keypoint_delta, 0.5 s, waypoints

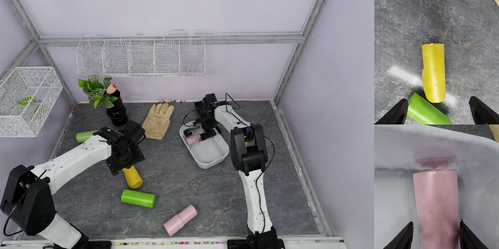R 48 829 609, -40 91 12, -43 -30 85, 51. L -239 753 412, -10 97 22, 84 -4 55, 80. Camera 871, 0 77 63, 100 1 0

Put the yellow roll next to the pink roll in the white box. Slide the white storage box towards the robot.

R532427487502500491502502502 L498496495492507485502499486
